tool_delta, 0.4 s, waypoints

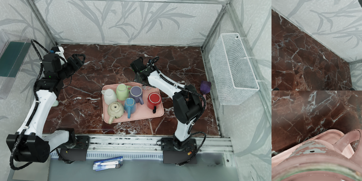R 85 869 524, 15 88 46, 95 0 -32, 86. L -280 692 533, 33 40 85, 68 -73 8, 77. Camera 989, 2 89 46, 100 -2 0

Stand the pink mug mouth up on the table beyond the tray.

R532480466517527472459 L484513500499484495499
